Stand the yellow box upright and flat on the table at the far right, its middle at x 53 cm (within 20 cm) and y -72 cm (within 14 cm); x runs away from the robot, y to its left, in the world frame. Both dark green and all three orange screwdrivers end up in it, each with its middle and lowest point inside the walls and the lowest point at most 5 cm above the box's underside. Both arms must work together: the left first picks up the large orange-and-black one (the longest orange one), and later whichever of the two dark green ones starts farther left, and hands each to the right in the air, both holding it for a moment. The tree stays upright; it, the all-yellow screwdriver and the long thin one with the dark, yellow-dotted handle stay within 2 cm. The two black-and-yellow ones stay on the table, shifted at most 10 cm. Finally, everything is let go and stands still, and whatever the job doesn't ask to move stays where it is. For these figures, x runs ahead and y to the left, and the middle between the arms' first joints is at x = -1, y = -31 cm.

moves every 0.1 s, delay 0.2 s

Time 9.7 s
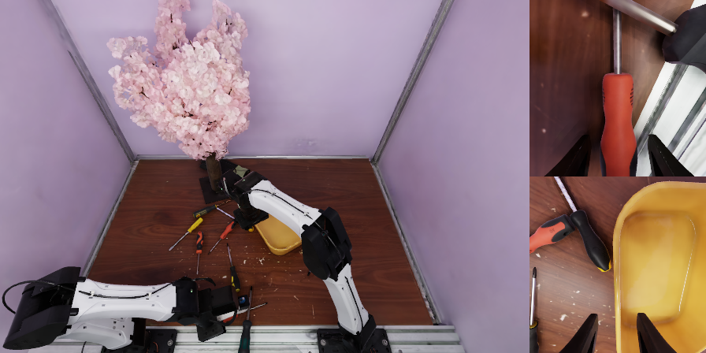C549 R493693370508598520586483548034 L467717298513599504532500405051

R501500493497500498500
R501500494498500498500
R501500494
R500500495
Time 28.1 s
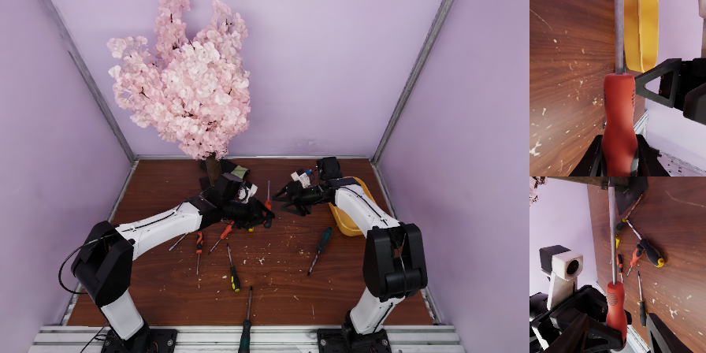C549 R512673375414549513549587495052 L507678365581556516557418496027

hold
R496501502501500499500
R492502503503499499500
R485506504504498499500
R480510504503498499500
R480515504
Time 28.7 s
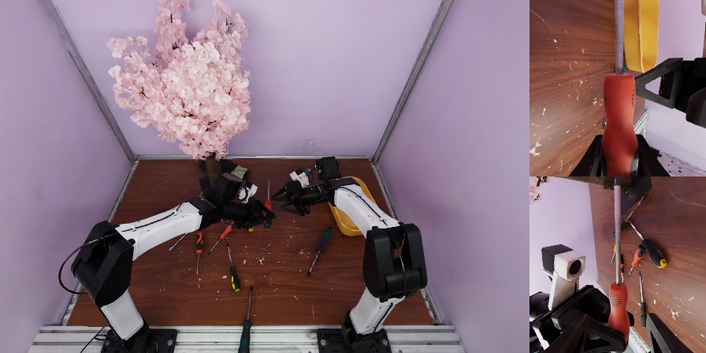C549 R510672375414549513549587497052 L507678365581556516557418496027

R482521505
R488522506498502497500
R493521506497502497500
R498518506497502497500
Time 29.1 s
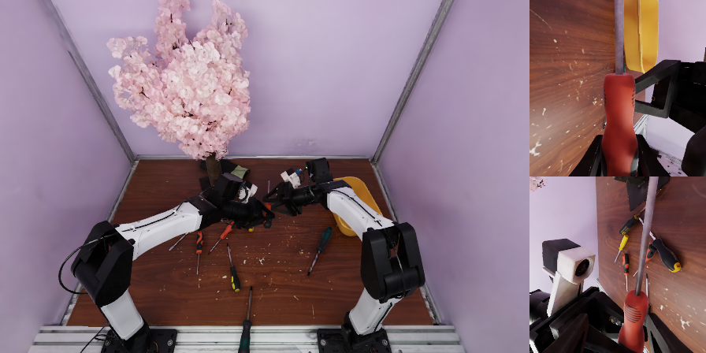C549 R503673374412547511547588502052 L507679365581556516557418496027

R500516506497502497500
R501516505497502497460
R501516505497502497460
R499511503498501498465
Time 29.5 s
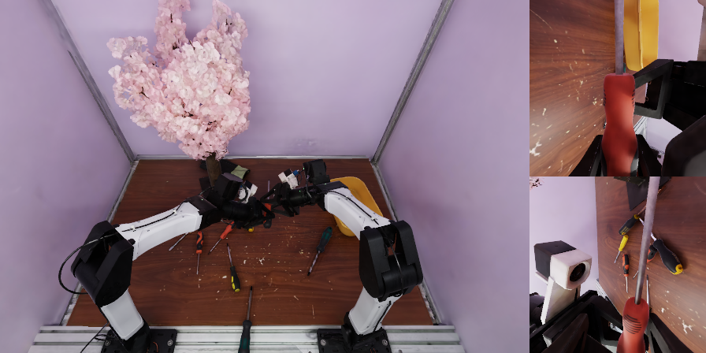C549 R503675375413548511549587501036 L507678366581556516557418496027

R497506501499500499480 L501502499
R498506501499500499481 L501503499
R498506501499500499481 L501503499
R498505501 L501502499
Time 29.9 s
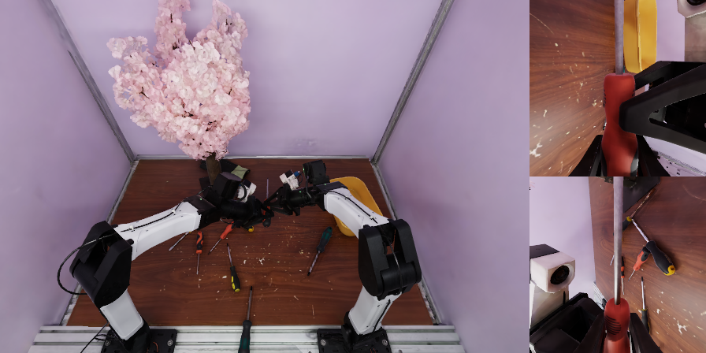C549 R503676376414549512550587500020 L506678366581556517557418496027

R499505501 L502501499
R500504501 L502501499
R500503501 L503500499
R500503501 L503500499
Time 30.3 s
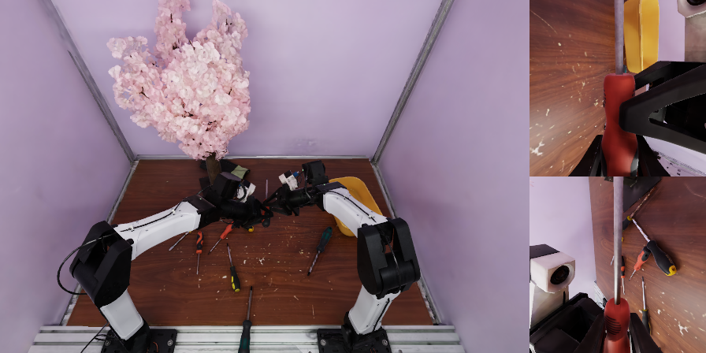C549 R502676376413549511549587499020 L506678366581556517558418497027

R500503501 L503500499
R501502501 L503500499
L503499499
L503498499
L502498499
L502498499
L502498499
L502498499
L502498499
L502498499
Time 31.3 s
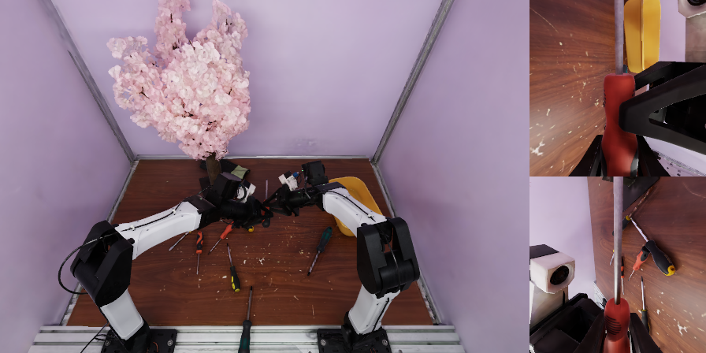C549 R502677376414549511549587499020 L506679366581557517558418498027

L502498499
L502498499
L502498499
L502498499
L501498500500500500526
L501498500500500500526
L501498500500500500523
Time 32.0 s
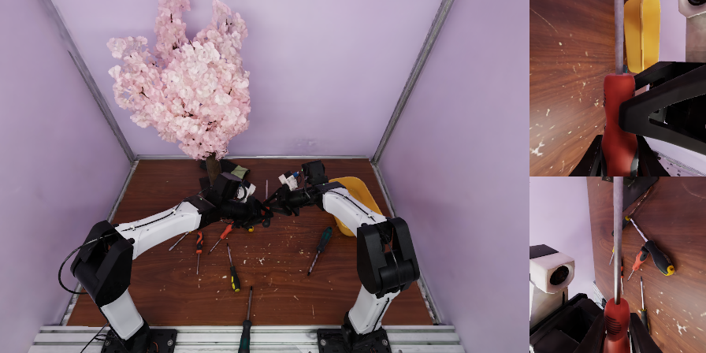C549 R503677376414550511550587499020 L506679366581557517558418498027

R502495501501499503490 L494501506499497501500
R501494502501499504490 L493500507499497501500
R501494502501499504490 L494500506499497501500
R501495501501499504490 L496500505
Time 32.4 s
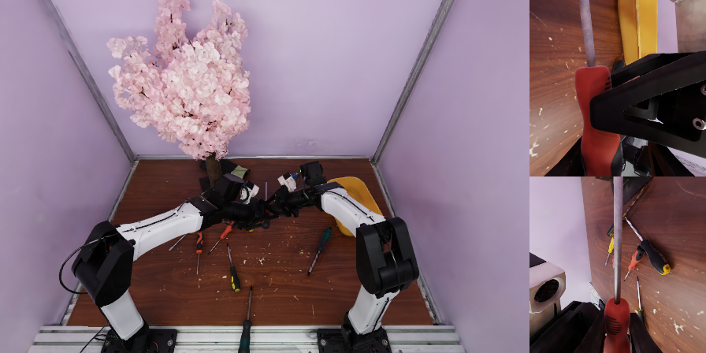C549 R502679375416553511553585498020 L508678364582556515557418495051

R500495500501499503490 L492498502
R500496499 L488497499499499500500
R507501494499498499490 L477494495500499500500
R514505490498497495490 L467490490
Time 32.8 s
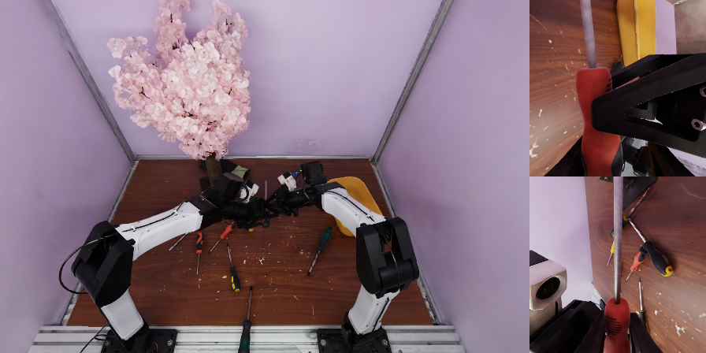C549 R502678376415551511551586500020 L508678365582555515557418495051

R533507491499496488490 L460493476501497506500
R547506492499496481490 L458499465501496511500
R566506501502495473490 L464517447499495519500
R579512505502494465490 L468532436497494526500
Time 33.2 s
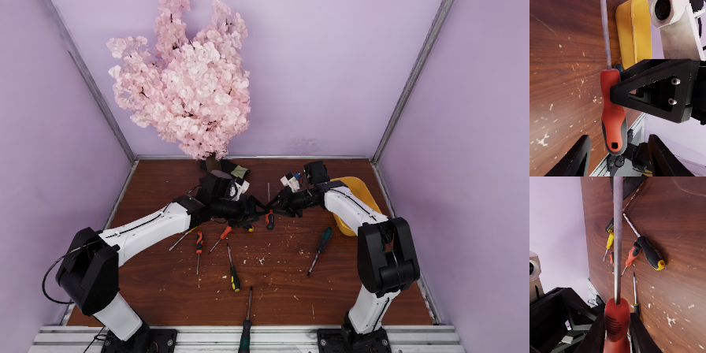C549 R509678375417555509556583502020 L498672363582554519556418494051

R588521507500494460490 L474544424496495531500
R592527505499493457490 L473549420495493533500
R593530503497493456490 L471550421495491534500
R593530504497493456490 L469549423496490534500
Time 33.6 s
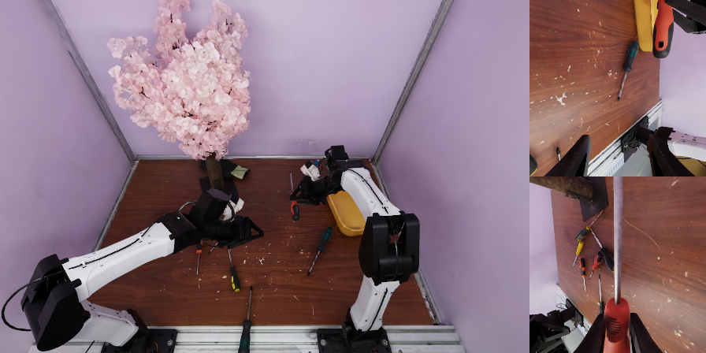C549 R529677383434574514575566509020 L496676343572567519569428492051

R592529506497493457490 L468548426497490534500
R590529507497494458490 L466547427498490534500
R580528505496495463490 L466546428499491534500
R570526504495496468490 L467546430500492535500
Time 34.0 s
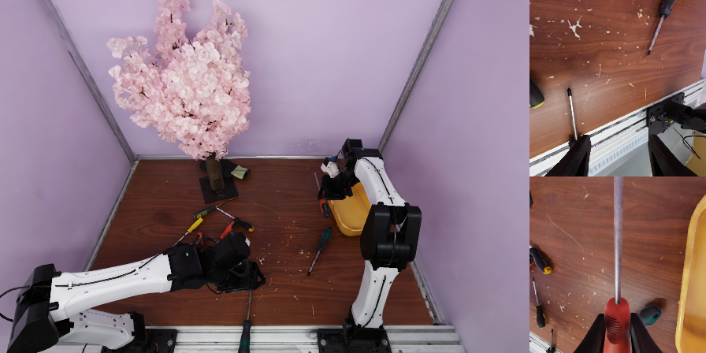C549 R555685390465592515593533515020 L496686314553584513585448491051

R551520501495497476490 L471541440502493532500
R537513500496499483490 L475532449503494528500
R523506497496500489490 L479522468505495521500
R515501496497500492490 L481516481506496516500
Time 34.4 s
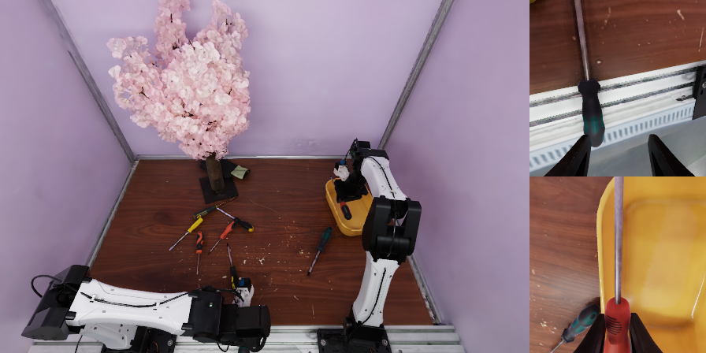C549 R573693393488599512598509518020 L493698286528596507596473488051

R511500495497501493490 L480511498506496512500
R509500494497501494490 L480507506506496510500
R509500494497501495490 L480506511506496509500
R508500494497501495490 L481506510506497508500
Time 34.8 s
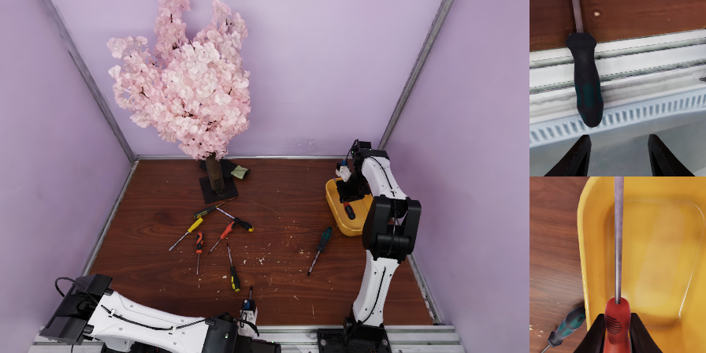C549 R576694394492599512598505519020 L494701276519598506598482488051

R506500494497501496490 L481507510507497508500
R504500495497501497490 L481507510507497508500
R502500496 L482507509506498508500
R501500497 L486506507504499506500
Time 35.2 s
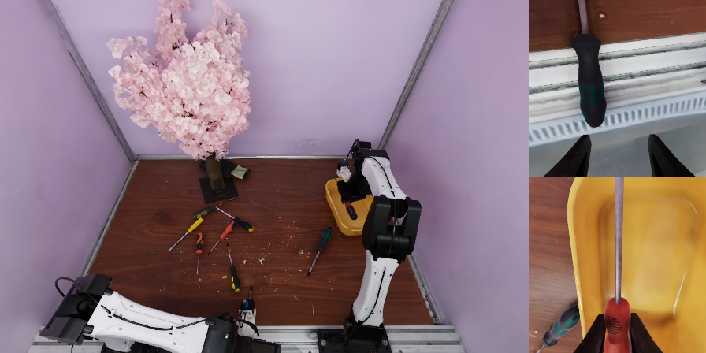C549 R577694393496599511598502519020 L493701277518598508598483490051

R500501498 L489505504502500505500
R499502499 L493504502501500503500
L496503501
L498502500
